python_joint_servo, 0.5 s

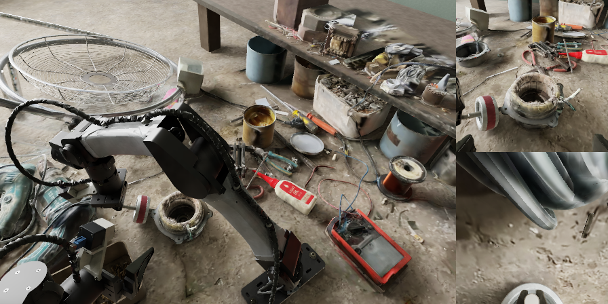R joints 33 128 105 -66 -1 -26, 366 10 60, 1 3 -100, 86 -51 -1, 8. L joints -29 40 12 10 31 10, 193 22 171, 45 -85 -27, -88 -47 -1, 93. Camera -117 3 702, 55 -38 -74, -57 -82 0
right.servo_j([0.572, 2.231, 1.841, -1.156, -0.020, -0.459])
right.gripper.move(0.008)
left.servo_j([-0.507, 0.706, 0.210, 0.175, 0.549, 0.183])
left.gripper.move(0.093)

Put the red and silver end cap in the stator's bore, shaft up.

right.servo_j([0.552, 2.200, 2.059, -1.247, -0.044, -0.468])
right.gripper.move(0.000)
